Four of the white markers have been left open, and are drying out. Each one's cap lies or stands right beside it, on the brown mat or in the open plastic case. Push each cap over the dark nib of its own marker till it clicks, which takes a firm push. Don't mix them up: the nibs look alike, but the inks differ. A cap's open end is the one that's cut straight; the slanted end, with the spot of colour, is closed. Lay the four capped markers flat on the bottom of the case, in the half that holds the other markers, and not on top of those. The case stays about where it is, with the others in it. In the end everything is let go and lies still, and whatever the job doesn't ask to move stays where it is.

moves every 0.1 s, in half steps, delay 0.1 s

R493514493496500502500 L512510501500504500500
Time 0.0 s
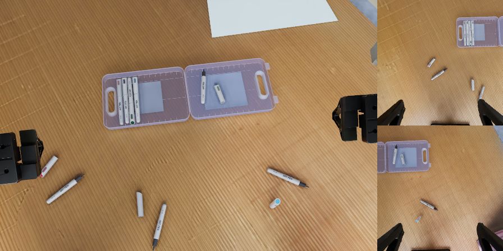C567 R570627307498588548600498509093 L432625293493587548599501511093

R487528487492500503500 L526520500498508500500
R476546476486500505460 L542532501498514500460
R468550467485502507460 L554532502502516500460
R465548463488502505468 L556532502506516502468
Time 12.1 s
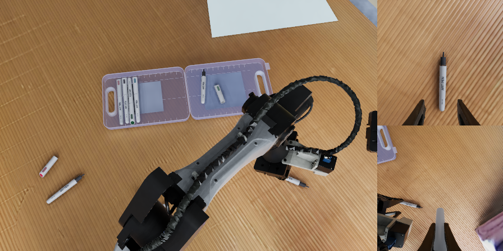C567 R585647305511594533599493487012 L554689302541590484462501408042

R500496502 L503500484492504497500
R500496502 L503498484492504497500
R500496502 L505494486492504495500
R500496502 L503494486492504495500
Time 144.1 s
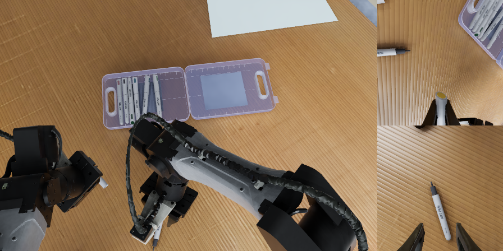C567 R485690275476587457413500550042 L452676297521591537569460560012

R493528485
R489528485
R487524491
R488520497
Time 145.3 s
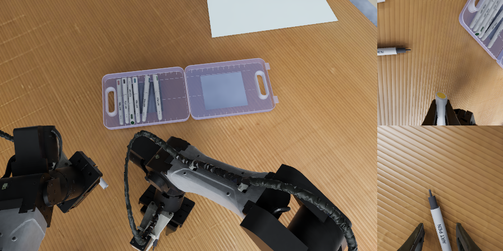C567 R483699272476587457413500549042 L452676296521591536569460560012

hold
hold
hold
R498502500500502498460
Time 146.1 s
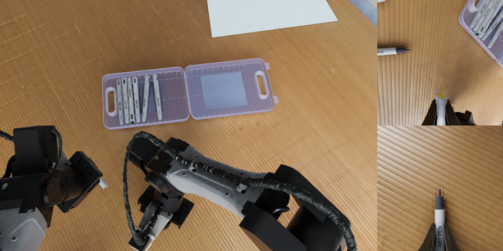C567 R483699271475587457413500549011 L452676296521591536569460560012

R502502500502500498489
L509504515504494496490
L516508527508488495490
R502482502 L526516550513482489490
R502460502 L531526563515478487490
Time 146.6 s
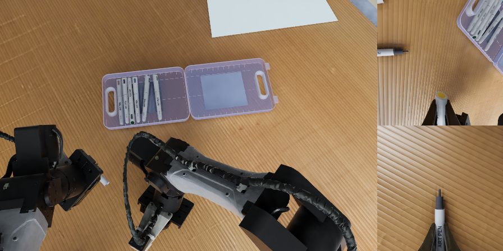C567 R483699271475587457413500549011 L452676298521590538567458562012

R504448502496514496490 L530530575515474483490
R503436508493526493490 L528528580517472483490
R507432515490540495490 L529522585522472480490
R510430521488548497490 L531520585522472478490
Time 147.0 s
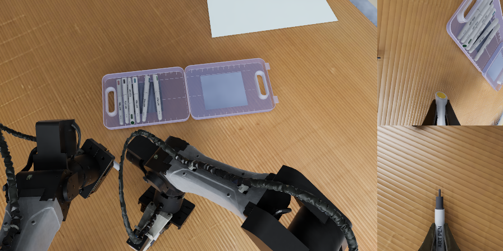C567 R484697271477586455416506554011 L458681307524585546555449566012

R518434530486552497490 L538518579524470474490
R528442532482554495490 L544516574524468470490
R538452531479554492490 L546510554524472470490
R542456531478554494490 L541502539522474470490
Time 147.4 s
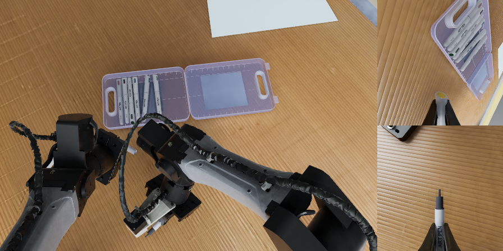C567 R485691274470585457429510570011 L463684316527579555541439568012

R543458536478552494490 L532494525520480478490
R543456538478552496490 L527490516515486485490
R543460542478550496490 L521492510511490493490
R545462542478550496490 L516492505508492499490
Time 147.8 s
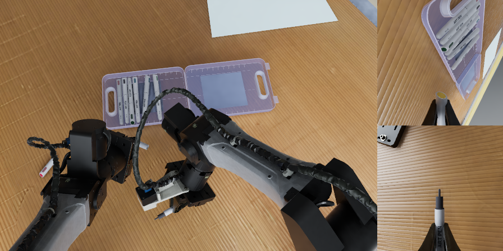C567 R492688280463582457451522584011 L469686318532572562526430567012

R543464542478550498490 L510494503508494501490
R543466542478550498490 L506496502506496502490
R539468541476548498490 L502494502506496502490
R537468543476548498490 L500494504508496503490
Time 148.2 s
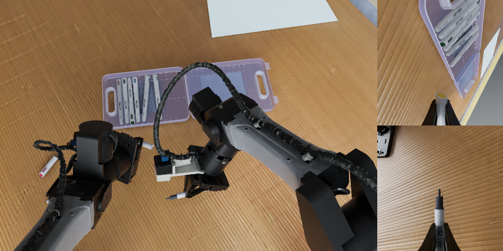C567 R500687289454578459478535591011 L472686318532571563523429567012

R531472543476548498490 L500494504508496503490
R524474546476548498490 L498494504508498505490
R516478547474548500490 L498494504506498504490
R510480549474548500490 L498494504506498504490
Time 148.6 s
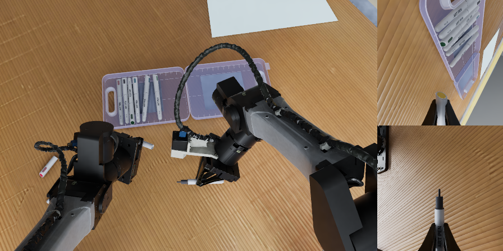C567 R505685294447576462499545590011 L472686318532570564523429567012

R502482544472548500490 L498494504506498504490
R495482544472550500490 L500494504506498504490
R485482541476546502490 L500494504506498504490
R481482539482542503490 L500494504506498502490
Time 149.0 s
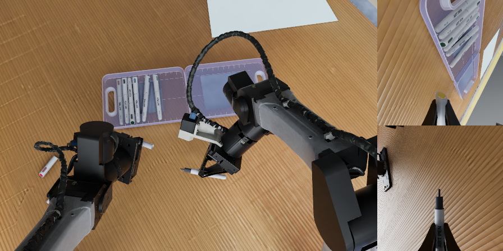C567 R506685299440571464522558578011 L472686318532570564523429567012

R479482536490530505490 L498494504506498502490
R479484532494520506490 L498494504506498502490
R482486527498512504490 L500494504506500502490
R482486527502508504490 L498494504506500502490
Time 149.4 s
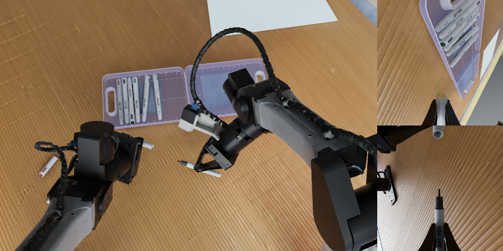C567 R504685302436569467533564569011 L472686318532570564523429567012

R482484527506504504490 L498494504506500502490
R480482524506502506490 L498494504506498504490
R480484522506502506490 L500494504506498504490
R486484519506502506490 L498494504506498504490
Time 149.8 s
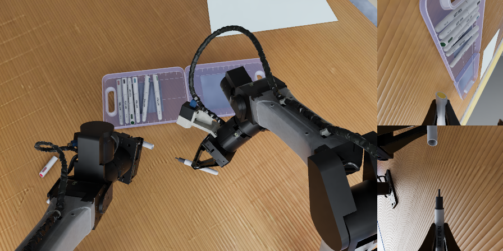C567 R503685303435569468535565568011 L472686318532570564523429567012

R489484517506500504490 L498492504506500502490
R491484517508500505490 L498494504506500502490
R491484517508500505490 L500494504506500502490
R493484515508500505490 L500494504506500504490
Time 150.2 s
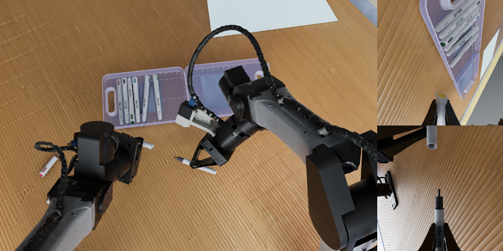C567 R502685304435569468536565567011 L472686318532570564523429567012

R493484515508500505490 L498494504506498504490
R493484515508500505490 L498494504506498504490
R493484515508500505490 L498494504506500502490
R493484515508500505490 L498494504506500502490
R493484513506500504490 L498494504506500502490
R495488510504500504490 L500494504506500504490
R498492504 L500494504506498504490
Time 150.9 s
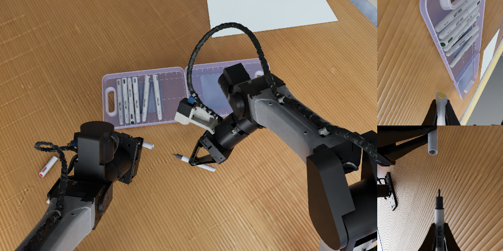C567 R501684305435569469535564568011 L472686318532570564523429567012

R498494502 L498494504506498504490
R500496502 L498494504506500502490
R500496502 L500494504506500502490
R500496502 L500494504506500502490
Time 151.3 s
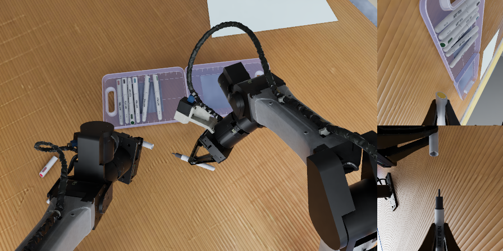C567 R501684305434569469535564569011 L472685318531570564523429567012

R500496502 L500494504506500502490
R500496502 L500494502506500502490
R500496502 L500494502506500502490
R500496502 L500496502
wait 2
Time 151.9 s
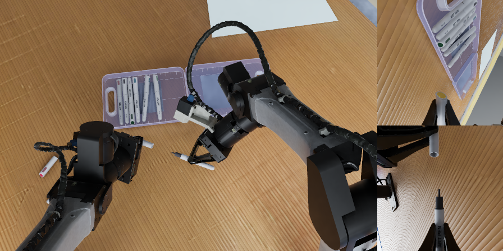C567 R501683305434568470534564569011 L472685319531569565523428566012

hold
hold
hold
hold
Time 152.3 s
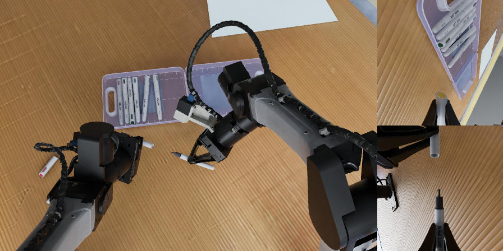C567 R501683306433568470534564569011 L472685319531569565523428566012

hold
hold
hold
hold
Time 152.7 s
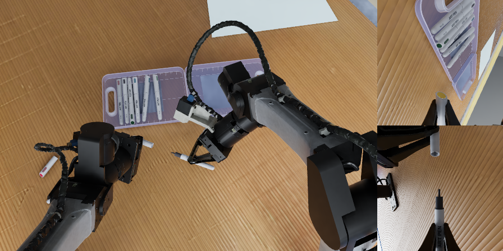C567 R501683305434568469534564569011 L472685319530569566523428565012

hold
R500498498 L504500498
R498496496 L510500497500504500490
R498494496 L514500495
R498494496 L516502495500504500490
R498494496 L510500497
R498494498 L504500500
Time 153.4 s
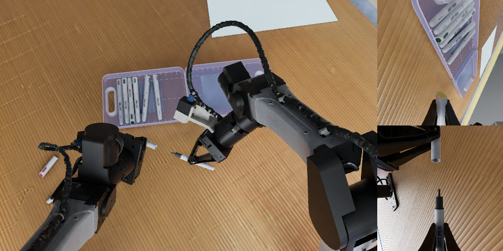C567 R501683305434568469534564569011 L474685318532569565525428564012

R498494498
R498494498
R498494498
R498494498
R498494498
R498494498
R500494498
R498494498
R500496498
hold
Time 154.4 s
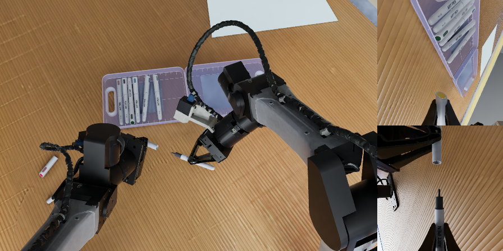C567 R501683305434568469534564569011 L474685318532569565526427564012

hold
hold
hold
hold
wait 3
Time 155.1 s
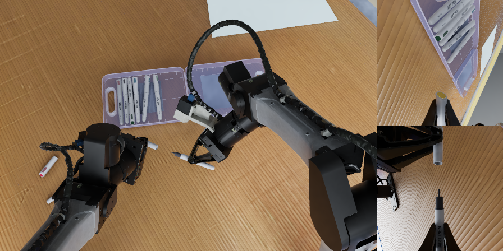C567 R501682305433568470534564569011 L474685318532569565526427564012

hold
R498502496
R498504494
R498504494 L502500500
R500504496
R500504500
R500504500
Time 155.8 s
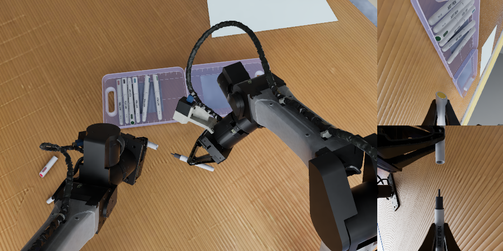C567 R501682304434568469534564569011 L474685318532569565525427564012

R500504500
R500504500
R500504500
R500504500
R500504500
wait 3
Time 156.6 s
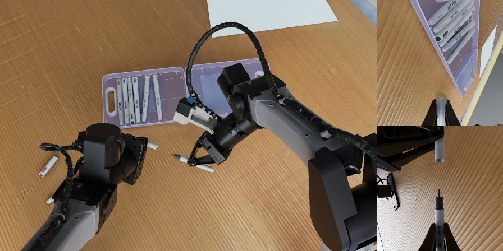C567 R501683304434568469534564568011 L474685318532569565525427564012

hold
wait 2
L504500498498502500490
L506500498
L510500497498504500490
